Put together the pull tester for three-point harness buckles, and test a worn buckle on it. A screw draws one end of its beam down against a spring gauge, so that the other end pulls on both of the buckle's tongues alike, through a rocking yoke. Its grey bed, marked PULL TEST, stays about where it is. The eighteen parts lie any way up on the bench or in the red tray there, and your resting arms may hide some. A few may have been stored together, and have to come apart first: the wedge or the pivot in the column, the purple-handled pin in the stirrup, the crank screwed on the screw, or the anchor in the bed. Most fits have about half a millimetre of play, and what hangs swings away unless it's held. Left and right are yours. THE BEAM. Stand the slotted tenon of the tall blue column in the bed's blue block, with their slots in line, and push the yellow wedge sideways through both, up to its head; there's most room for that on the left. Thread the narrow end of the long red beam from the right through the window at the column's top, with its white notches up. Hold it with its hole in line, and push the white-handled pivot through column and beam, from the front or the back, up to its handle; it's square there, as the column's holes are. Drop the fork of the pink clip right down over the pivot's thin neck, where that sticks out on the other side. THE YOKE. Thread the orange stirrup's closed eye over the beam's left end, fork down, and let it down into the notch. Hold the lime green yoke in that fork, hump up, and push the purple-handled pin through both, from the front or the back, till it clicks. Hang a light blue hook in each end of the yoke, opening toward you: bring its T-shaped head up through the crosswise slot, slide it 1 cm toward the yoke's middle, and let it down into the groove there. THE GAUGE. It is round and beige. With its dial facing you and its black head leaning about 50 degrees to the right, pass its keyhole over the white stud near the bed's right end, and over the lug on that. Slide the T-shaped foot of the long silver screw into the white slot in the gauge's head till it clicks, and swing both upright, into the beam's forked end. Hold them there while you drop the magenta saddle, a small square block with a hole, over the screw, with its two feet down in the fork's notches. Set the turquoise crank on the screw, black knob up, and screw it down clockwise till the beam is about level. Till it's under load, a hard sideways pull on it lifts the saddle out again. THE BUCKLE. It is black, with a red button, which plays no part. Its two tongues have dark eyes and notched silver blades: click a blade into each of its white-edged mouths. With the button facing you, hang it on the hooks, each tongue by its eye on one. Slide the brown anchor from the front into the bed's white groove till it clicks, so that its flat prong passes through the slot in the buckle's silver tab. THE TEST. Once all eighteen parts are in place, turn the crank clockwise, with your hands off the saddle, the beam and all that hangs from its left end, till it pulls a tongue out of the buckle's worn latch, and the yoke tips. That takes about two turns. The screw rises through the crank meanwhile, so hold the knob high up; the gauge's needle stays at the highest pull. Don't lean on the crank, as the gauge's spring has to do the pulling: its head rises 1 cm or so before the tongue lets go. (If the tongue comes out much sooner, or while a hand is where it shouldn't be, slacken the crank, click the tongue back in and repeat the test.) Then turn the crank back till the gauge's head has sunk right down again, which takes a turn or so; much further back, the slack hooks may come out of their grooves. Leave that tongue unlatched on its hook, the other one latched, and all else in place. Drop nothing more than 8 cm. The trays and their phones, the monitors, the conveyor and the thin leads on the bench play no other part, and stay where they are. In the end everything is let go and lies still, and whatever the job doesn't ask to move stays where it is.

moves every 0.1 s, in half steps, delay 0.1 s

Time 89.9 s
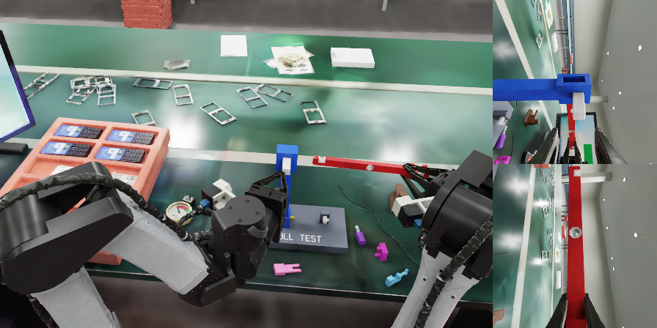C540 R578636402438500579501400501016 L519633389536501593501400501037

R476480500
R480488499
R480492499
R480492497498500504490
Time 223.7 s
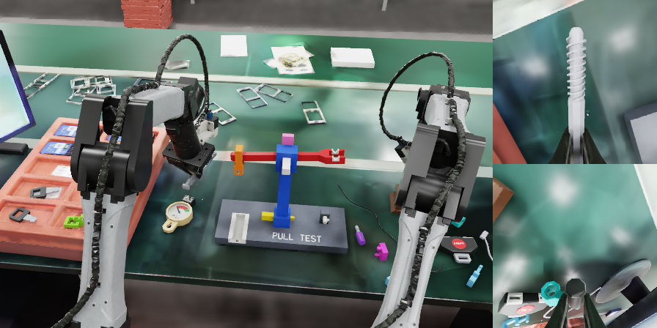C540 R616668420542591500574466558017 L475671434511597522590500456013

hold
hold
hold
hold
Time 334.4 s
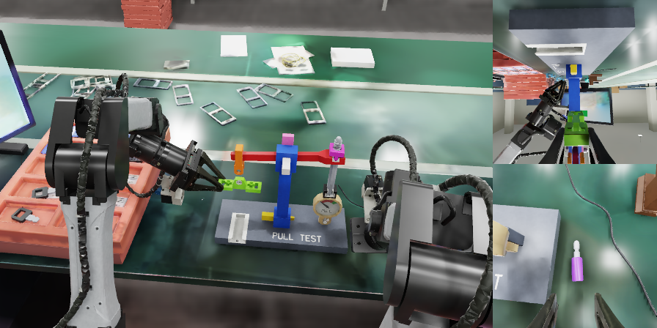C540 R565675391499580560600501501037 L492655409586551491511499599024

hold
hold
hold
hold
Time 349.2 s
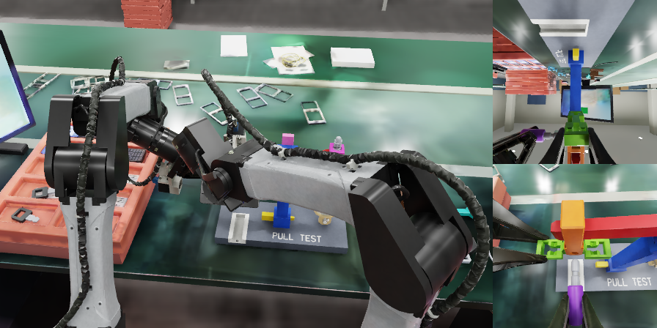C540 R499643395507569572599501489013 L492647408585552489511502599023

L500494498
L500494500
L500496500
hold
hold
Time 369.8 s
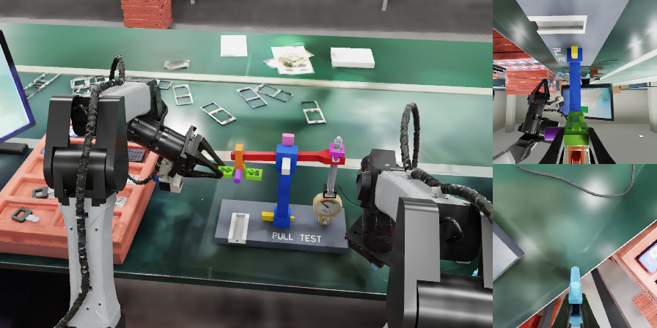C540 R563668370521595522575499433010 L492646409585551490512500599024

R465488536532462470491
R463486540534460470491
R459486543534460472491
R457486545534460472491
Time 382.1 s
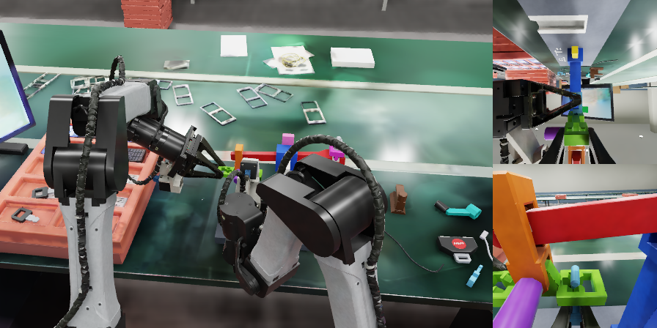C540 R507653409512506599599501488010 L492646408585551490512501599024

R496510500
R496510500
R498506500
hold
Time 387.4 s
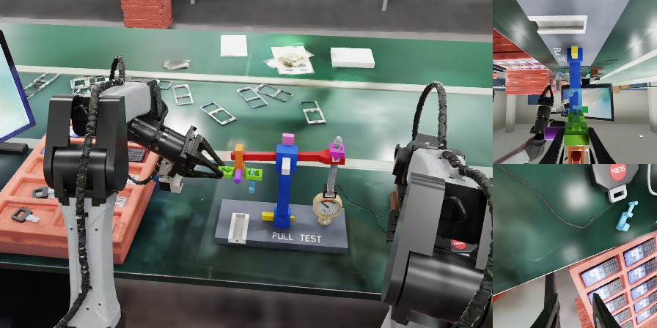C540 R588660368524597503588479457034 L492646409585551490512500599024

R557500494489532537500
R540504495492524532500
R538512495492520530500
R540516497494518528500
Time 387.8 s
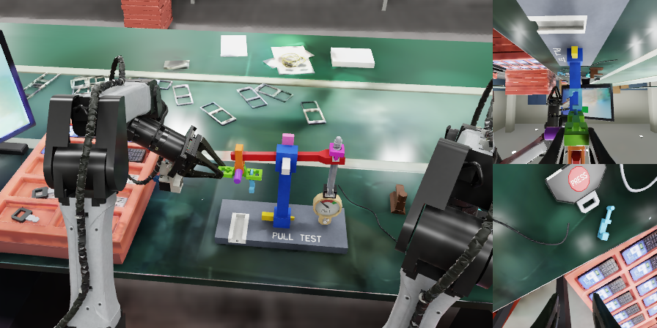C540 R598662370514599499582488445034 L492646409585551490512500599024

R548520499496518526500
R539516493497514522500
R525516486495510520500
R513516481493508518500
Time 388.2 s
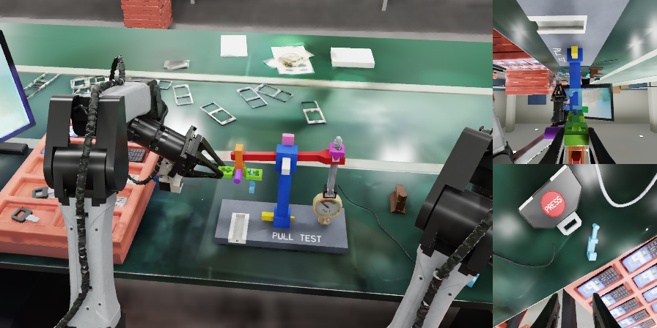C540 R609666373506600499577494436034 L492646409585551490512500599024

R511518479493506516500
R508518476491506515500
R505512478493506514500
R505506482493504512500
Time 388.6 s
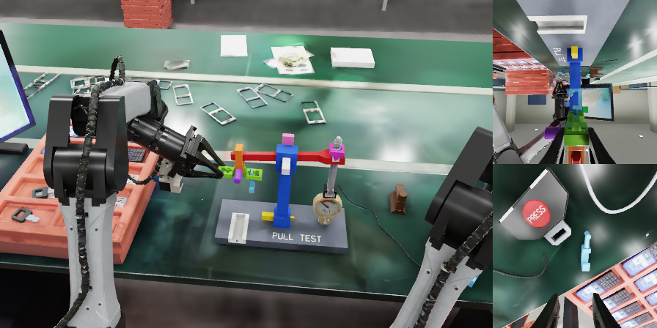C540 R612670372503600497575496434034 L492646409585551490512500599024

R501504480493504512500
R501506480493504512500
R499506478493504512500
R499506478493504512500
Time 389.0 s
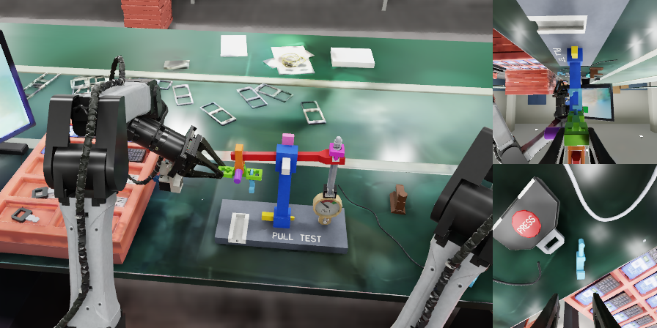C540 R614671372502600497574496432034 L492646409585551490512500599024

R495502480493502512500
R491498481493500510500
R487496481495500510500
R487494481495500510500
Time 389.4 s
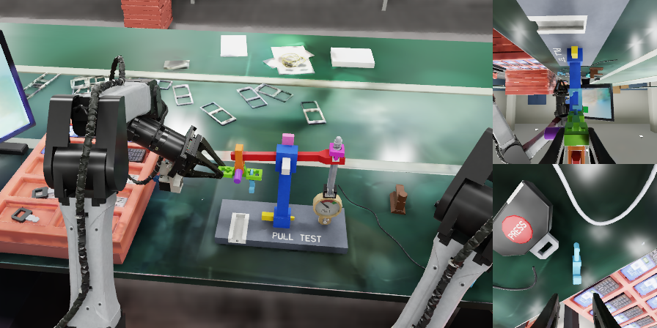C540 R615672372501600496573497432034 L492646409585551490512500599024

R487494481495500510500
R487494481493500510500
R487494483493500510500
R489496487495500508500
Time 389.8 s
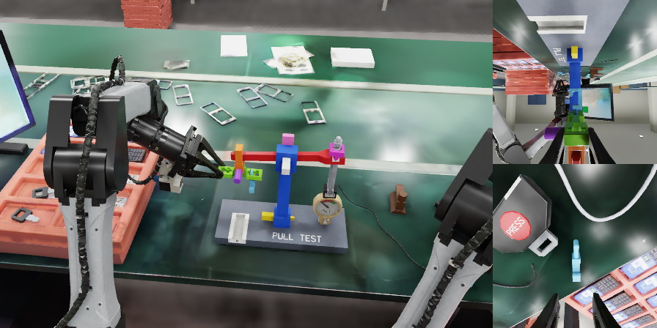C540 R614672371499600495573497432034 L492646409585551490512500599024

R493500491
R494502494
R498502498
hold
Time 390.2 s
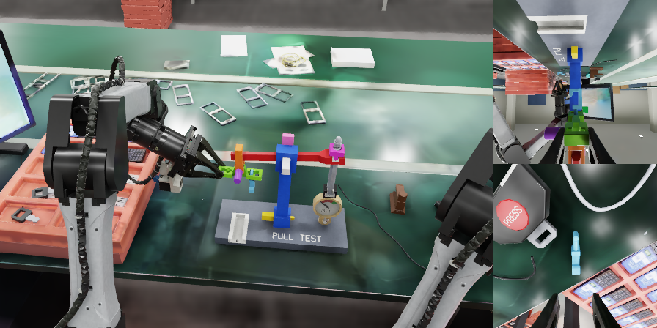C540 R613671369496600494573498432034 L492647409585551490512500599024

hold
hold
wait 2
R507516509506500494500
R513532515511500493500
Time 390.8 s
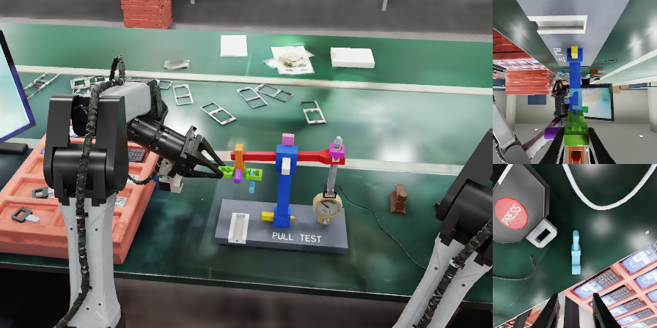C540 R613672369497600494573498432034 L492647409585551490512500599024

R511534513511500493500
R502536500504500498500
R496532494
R493532489498500502500
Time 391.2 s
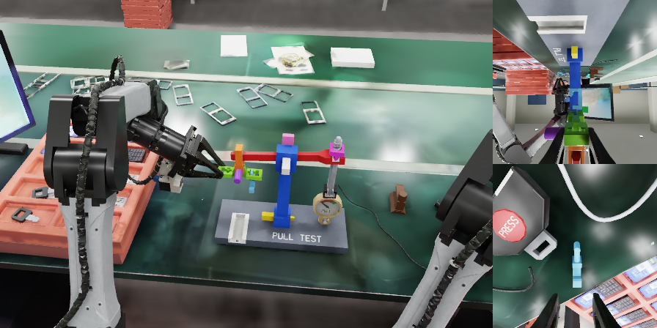C540 R614676370499600497573499432034 L492647409585551490512500599024

R495532492500500502500
R500528498
R504528500502500498500
R502522500
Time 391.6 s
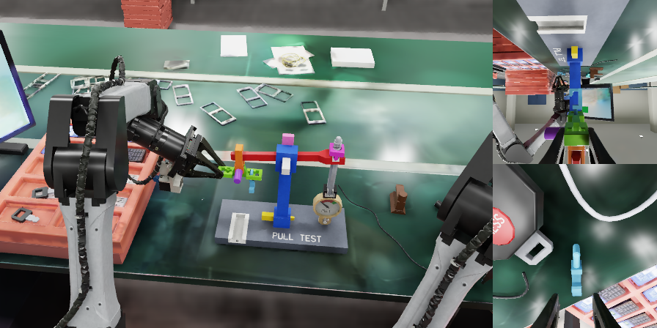C540 R614679370498600497573499432034 L492647409585551490512500599024

R498522498
R494522494500500502500
R493524491
R493520491
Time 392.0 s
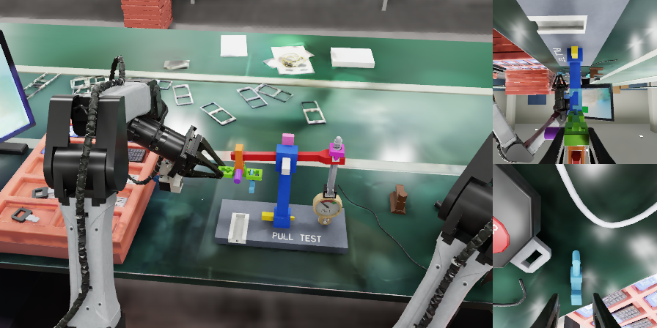C540 R614681370498600497573500432034 L492647409585551490512500599024

R495516492
R494512494
R496512496
R494510496
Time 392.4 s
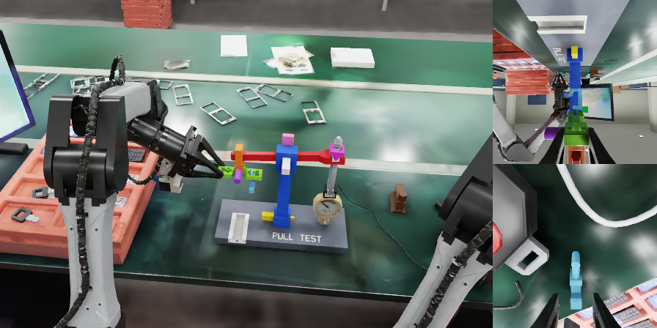C540 R614682370498600497573500432034 L492647409585551490512500599024

R494510496
R496508496
R498504498
hold
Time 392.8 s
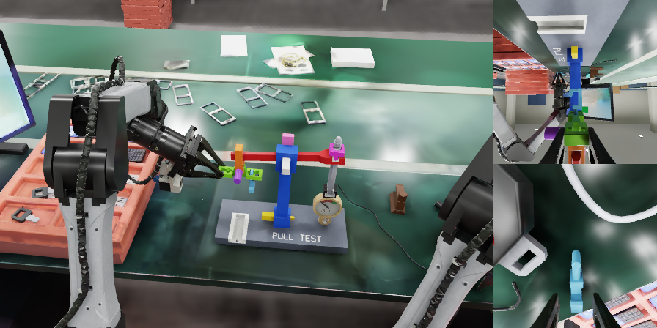C540 R613683369497600497573500432034 L492647409585551490512500599024

hold
hold
R500500498498500500466
R500500498498500500466
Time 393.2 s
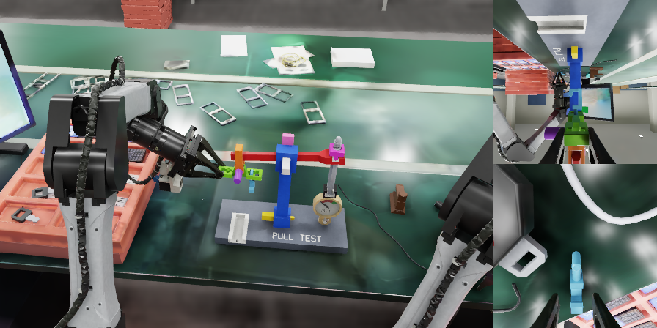C540 R613683369497600497573500432015 L492647409585551490512500599024

R500500498498500500486
R500500500498500500492
R500500500498500500492
R500500500498500500492
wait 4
R500492500
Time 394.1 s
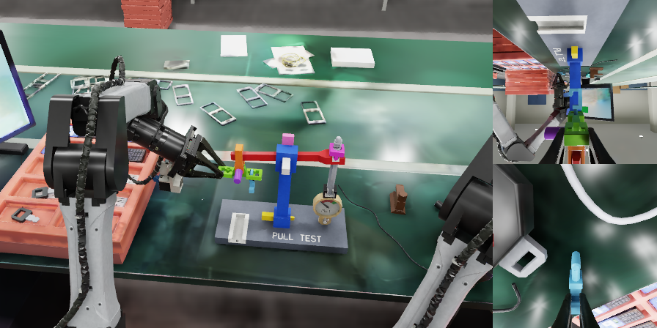C540 R613683369497600497573500432009 L492647409585551490512500599024

R500484498
R493464491498500504492
R489446489496500506492
R496436498500500500492
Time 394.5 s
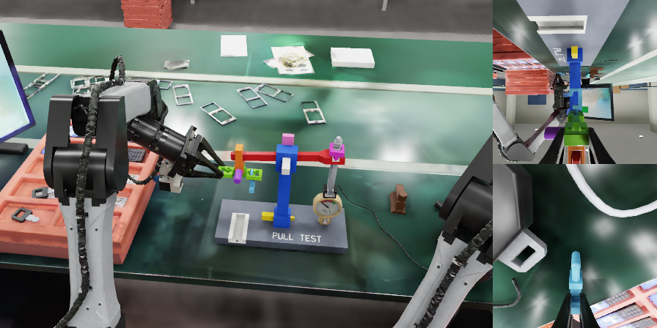C540 R612681368494600494573500432009 L492647409585551490512500599024

R506432506504500494492
R482438499501484492492
R457442489495468490492
R437444480491456485492
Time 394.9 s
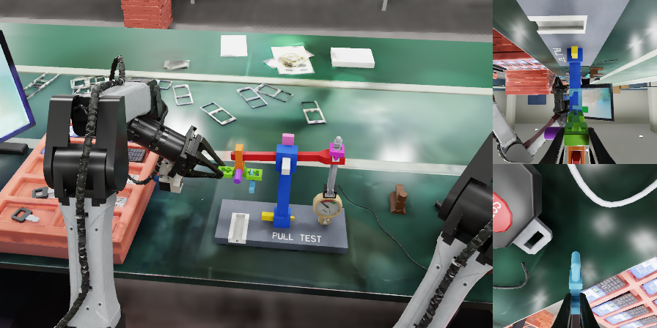C540 R611675368495600493575499434009 L492647409585551490512500599024

R424452475487448485492
R430460473487448483492
R438464474487448479492
R446470474488450477492
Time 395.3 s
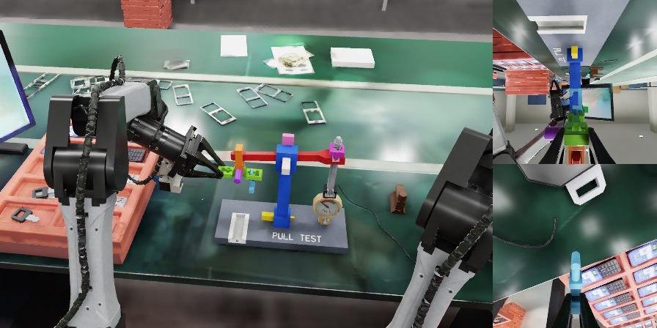C540 R598670365503599486590491457009 L492647409585551490512500599024

R452474475490450475492
R461480479490452471492
R467482482492454467492
R475486490496454466492
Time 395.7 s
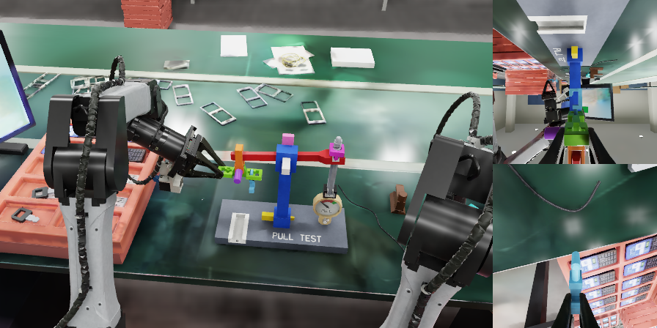C540 R589669361517597480596480482009 L492647409585551490512500599024

R480488495498456464492
R488488499501458460492
R492490505503458458492
R493490512507460456492
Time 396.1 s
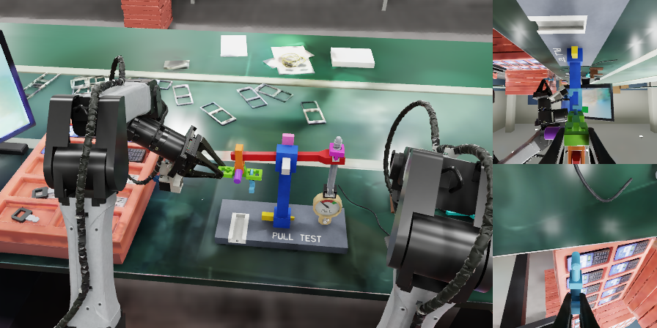C540 R583670359535592482594466506009 L492647409585551490512500599024

R497490518509460455492
R496488524515464453492
R498486530519464451492
R496482536523468451492
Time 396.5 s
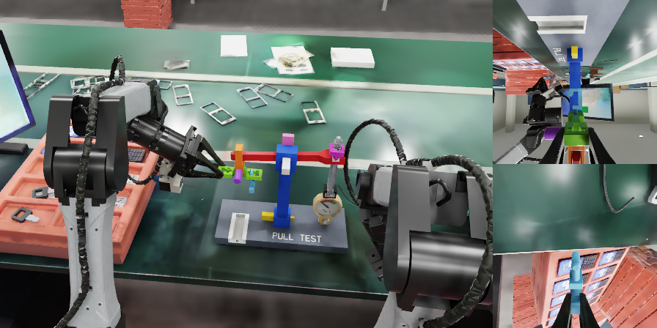C540 R579671360556583494581447527009 L492647409585551490512500599024

R493480542529468452492
R489476549535472454492
R484474551539474455492
R478470555547476457492
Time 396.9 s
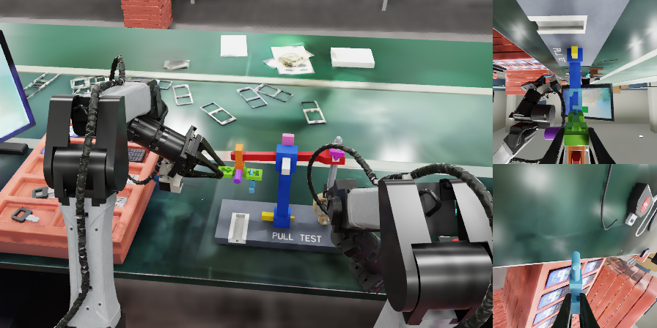C540 R575672363569572510566433535009 L492647409585551490512500599024

R474468556553478459492
R466464556558482466492
R460460557564484470492
R452460557568486479492
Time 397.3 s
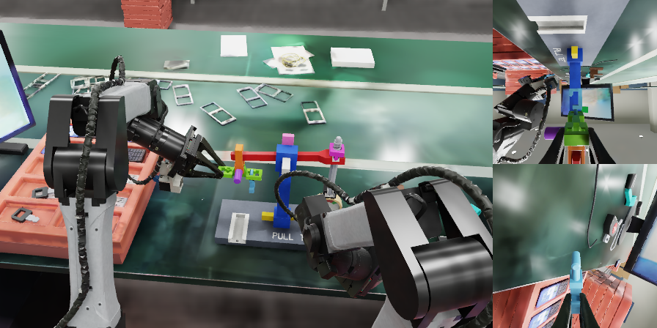C540 R569671369576557533548418531009 L492647409585551490512500599024

R448462551569488485492
R445462546571490493492
R439460544574492499492
R435460542574492507492
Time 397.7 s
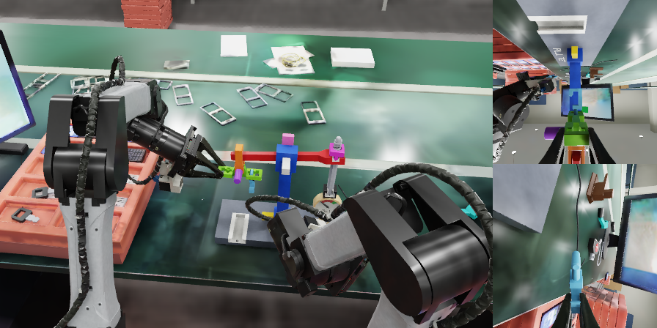C540 R558670376573541555541410513009 L492647409585551490512500599024

R431460537573494513492
R431462535573494521492
R430462533570494527492
R430464529568494533492
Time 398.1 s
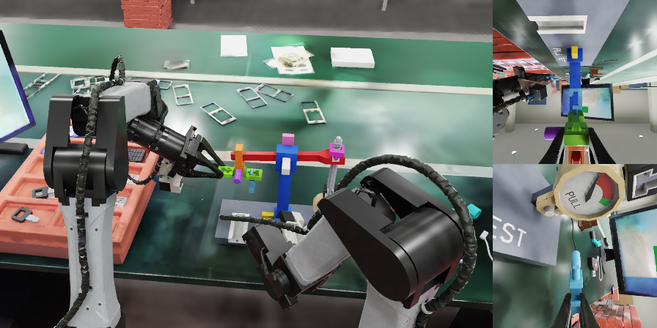C540 R547669381565530570547412494009 L492647409585551490512500599024

R426464529566494537492
R424466527563494542492
R424466525559494546492
R422464527557492552492
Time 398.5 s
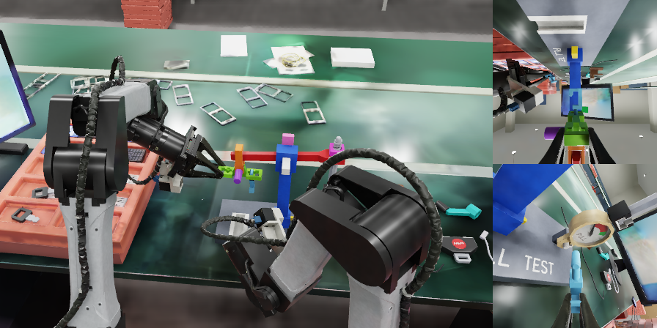C540 R535669384556524579560422482009 L492647409585551490512500599024

R420462531554492554492
R416462532552490558492
R412462532550488560492
R410460532546486561492
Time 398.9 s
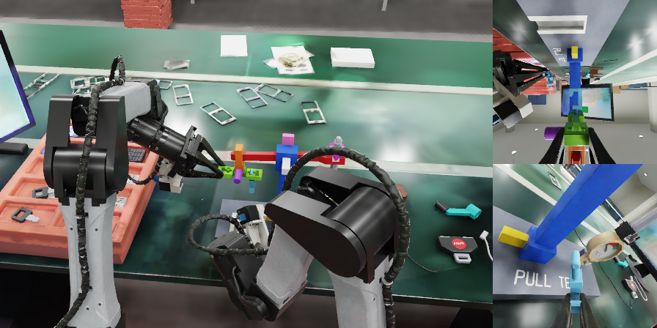C540 R525668388547520586573437475009 L492647409585551490512500599024

R406462532544484563492
R404460534540480565491
R404460532538478565491
R404458530536476565491
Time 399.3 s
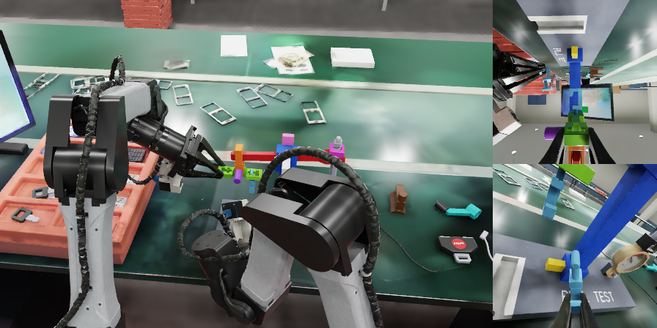C540 R512667392535517592587458474010 L492647409585551490512500599024

R400456527536474565491
R400454525534472564491
R402450523532472562491
R416456520527476552491
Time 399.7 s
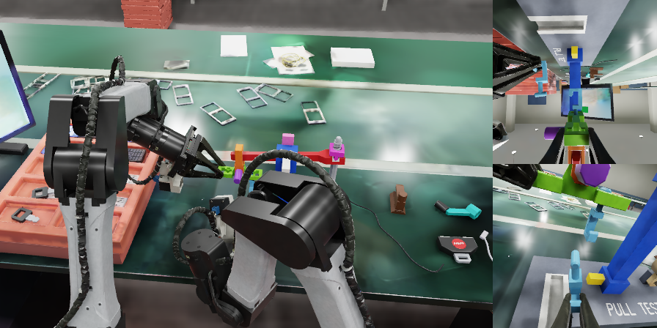C540 R499666396521514597597481482010 L492647409585551490512500599024

R429464515521480542491
R450470525516484531491
R465470536512486523491
R485468541513494521491
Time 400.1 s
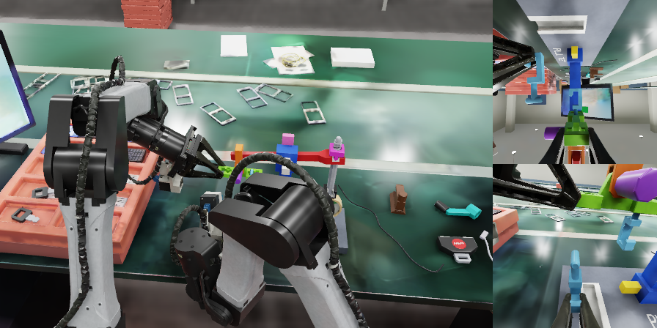C540 R490666399511512599599492490010 L492647409585551490512500599024

R501468542513498519491
R506470530511502515491
R501470518511500515491
R493468510511498515491
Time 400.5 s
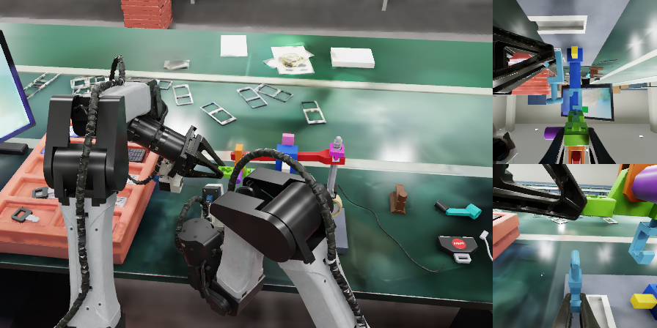C540 R491665404512511599599495489010 L492647409585551490512500599024

R493470510509496513491
R493472514509496513491
R495470518509498513491
R495470520509498511491
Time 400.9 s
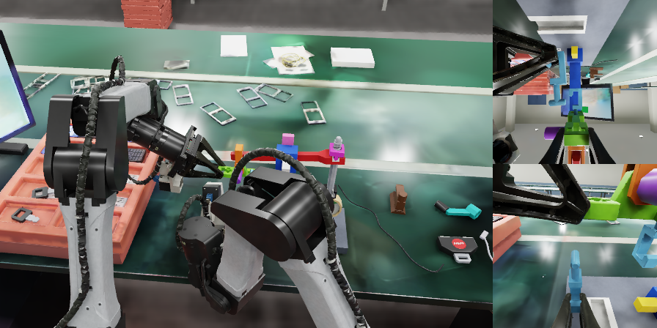C540 R491665406510511599599496490010 L492647409585551490512500599024

R499474518509500511491
R501478516507500509491
R501478516507500509491
R497476516507498509491
